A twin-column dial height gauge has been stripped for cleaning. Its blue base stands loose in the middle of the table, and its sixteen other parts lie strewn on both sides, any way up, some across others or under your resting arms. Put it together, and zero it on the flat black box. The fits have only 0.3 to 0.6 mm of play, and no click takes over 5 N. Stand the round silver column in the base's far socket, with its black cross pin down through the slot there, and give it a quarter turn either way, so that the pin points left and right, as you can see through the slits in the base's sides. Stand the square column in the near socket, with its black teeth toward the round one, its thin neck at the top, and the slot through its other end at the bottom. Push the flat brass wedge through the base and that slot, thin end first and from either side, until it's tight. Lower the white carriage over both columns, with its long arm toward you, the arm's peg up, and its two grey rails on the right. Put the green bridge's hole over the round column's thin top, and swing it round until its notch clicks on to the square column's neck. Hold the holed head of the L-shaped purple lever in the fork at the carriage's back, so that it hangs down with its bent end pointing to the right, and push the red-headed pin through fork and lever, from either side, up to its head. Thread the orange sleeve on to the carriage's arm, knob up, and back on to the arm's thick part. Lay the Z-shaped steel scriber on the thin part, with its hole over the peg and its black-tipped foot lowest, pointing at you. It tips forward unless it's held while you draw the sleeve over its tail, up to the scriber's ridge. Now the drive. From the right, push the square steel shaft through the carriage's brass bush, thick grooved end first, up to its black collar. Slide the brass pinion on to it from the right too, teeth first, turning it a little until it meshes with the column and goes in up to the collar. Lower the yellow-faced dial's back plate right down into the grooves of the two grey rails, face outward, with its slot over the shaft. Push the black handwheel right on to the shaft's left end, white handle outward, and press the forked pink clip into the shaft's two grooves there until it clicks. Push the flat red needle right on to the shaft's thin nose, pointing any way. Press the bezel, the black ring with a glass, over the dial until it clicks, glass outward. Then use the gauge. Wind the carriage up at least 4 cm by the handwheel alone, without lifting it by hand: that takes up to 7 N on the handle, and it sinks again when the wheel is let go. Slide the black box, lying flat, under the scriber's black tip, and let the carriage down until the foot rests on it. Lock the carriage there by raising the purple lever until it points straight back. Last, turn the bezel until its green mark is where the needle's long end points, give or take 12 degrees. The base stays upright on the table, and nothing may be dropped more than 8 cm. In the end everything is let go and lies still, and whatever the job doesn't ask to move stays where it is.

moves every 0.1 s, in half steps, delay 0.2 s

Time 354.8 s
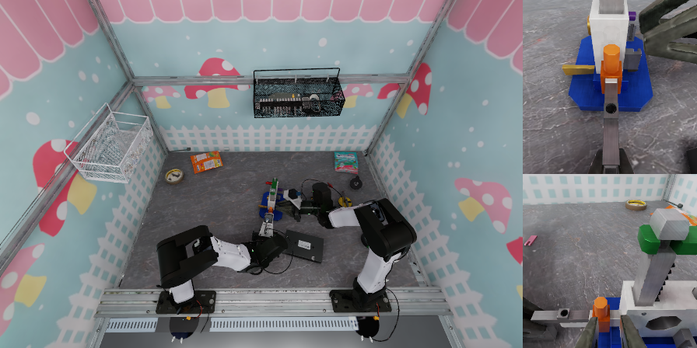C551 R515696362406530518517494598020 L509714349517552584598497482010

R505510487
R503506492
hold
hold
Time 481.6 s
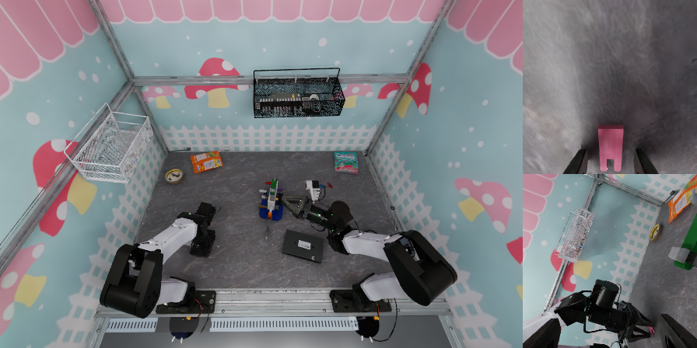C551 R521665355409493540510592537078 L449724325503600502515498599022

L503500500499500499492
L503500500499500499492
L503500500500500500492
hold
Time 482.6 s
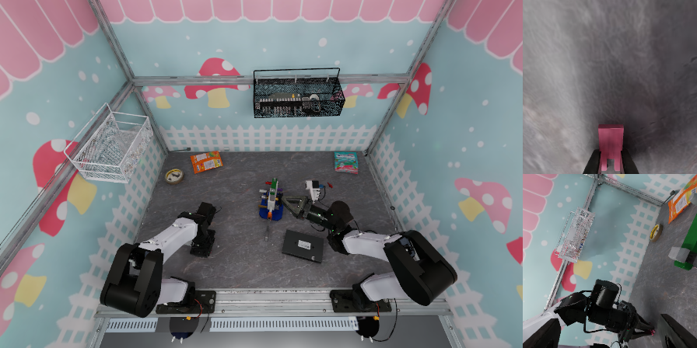C551 R521665355409494540510592537078 L449724325502600502516498599015

R443464527503500486500 L500452503
R440490524496504476484 L507454507506508495490
R433512522490506463484 L514460509507518490490
R433514519490504463490 L515464510509520489490
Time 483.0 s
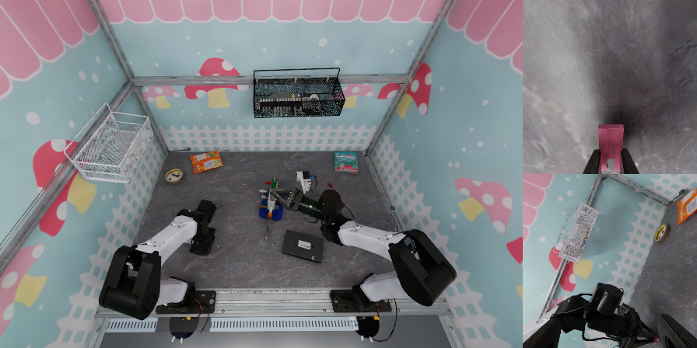C551 R511657359407498538515590540072 L450719326503600502516498599015

R436526511490504454483 L524468519515530486490
R445552503487504446483 L529474525520538484490
R448568489486502439477 L536476532525544482490
R457572480488500437486 L540476539529548481490
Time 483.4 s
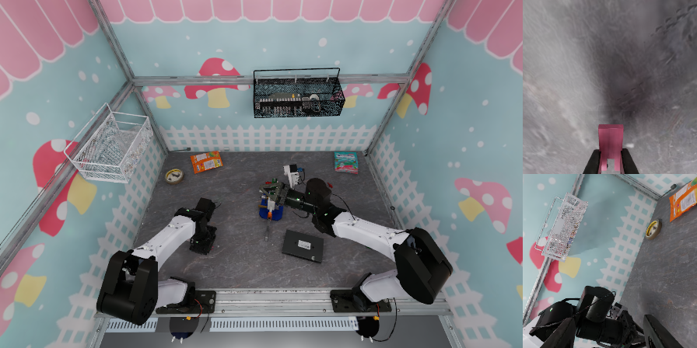C551 R499655360408515537530588538046 L452717327509599504527494596015

R474580472489498436486 L541478538530550482490
R484582468490498435493 L541478538532552481490
R497582462492496436500 L540478534533552483490
R504578458493494435500 L540476534534552484490
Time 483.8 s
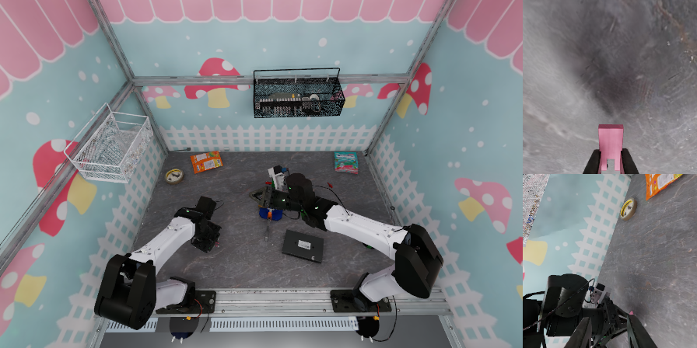C551 R491662355415540533551578536027 L458715331520597511546481587015

R513574455495490436500 L542474532537552484490
R520570454498488436500 L543470534539552486490
R519556468497492453500 L542470532539550486490
R518540481498496469500 L540466534541550486490
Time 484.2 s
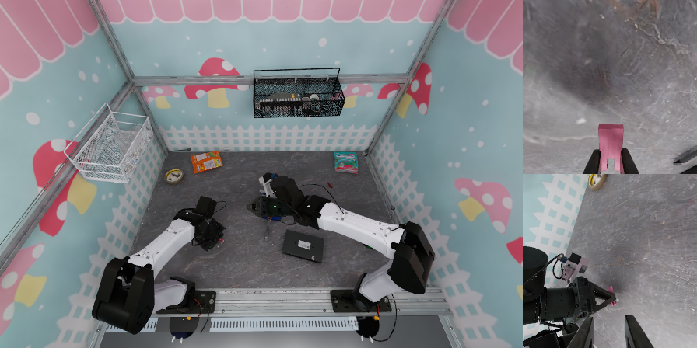C551 R489671348428563528569562538027 L463714333530594517562467571015

R513524496499500482500 L540466534543550487490
R504512502500500489500 L542462532543550487490
R499504501502500493500 L543460531546550487490
R496502504 L543458531547550489490
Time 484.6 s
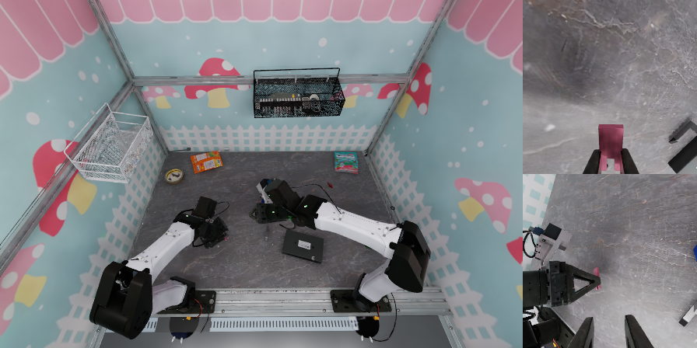C551 R491676345435572525575554539027 L468711336539589523574455550015

R496500501 L540454528548548487490
R497500500 L542452529550548489490
L540450528551548490490
L540448528551548490490
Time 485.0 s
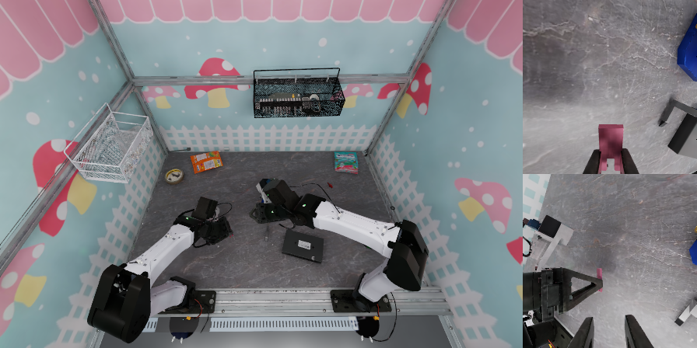C551 R491676346437573526576552539027 L473708338549583527580445526015

L538448525551544490490
L536448524551542490490
L535450519548540490490
L532448519548538490490
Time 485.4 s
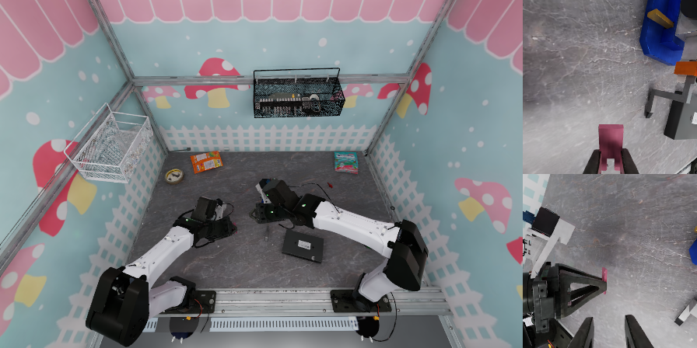C551 R491676346437573526576552539027 L477706339556578529581441503015

L531450518544534491490
L528450515543530493490
L526452516541528491490
L525452515540526493490
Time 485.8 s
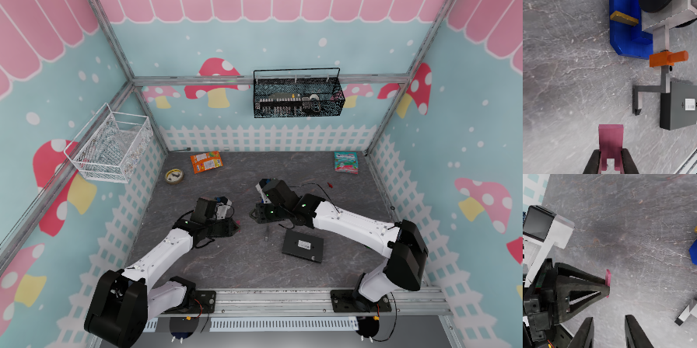C551 R491676346437573526576552539027 L481702340563571531578440480015

L522454515540526493490
L524452513540526493490
L522450512541524491490
L522450512541524491490
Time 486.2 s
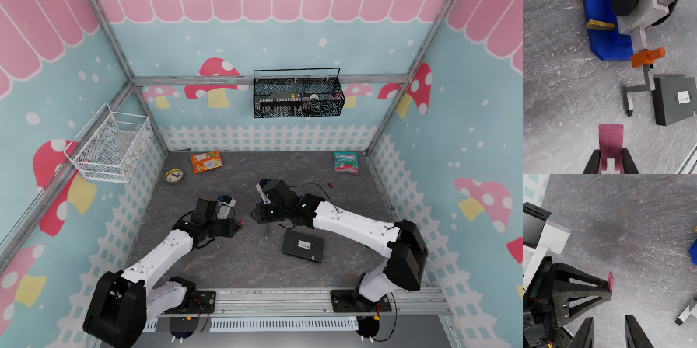C551 R491676346437573526576552539027 L483700341567567532574442466015

L522450512541524491490
L522448512541524491490
L522450509541524494490
L522448509543524493490
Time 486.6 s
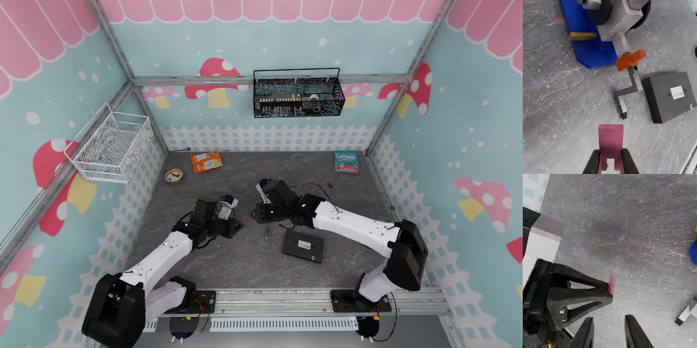C551 R491676346437573526576552539027 L485698341571563532570446453015

L518454508536520494490
L517454509534520492490
L518452508537520493490
L515456507533518491490
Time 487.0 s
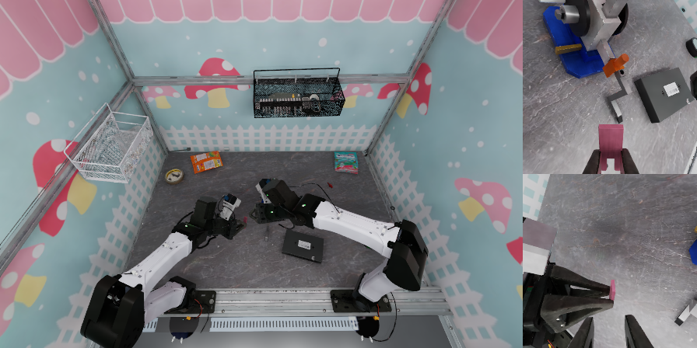C551 R491676346437573526576552539027 L486696341574560532565451443015

L513458507529512492490
L510462507523510492490
L508464509521506494490
L508464509520506492490
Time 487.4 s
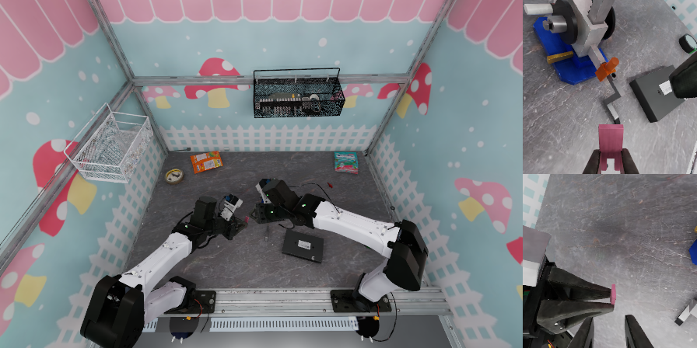C551 R491676346437573526576552539027 L487695341576557532562453437015

L508466509519506493490
L507470507517504495490
L503480506511502497490
L501490504506502497490
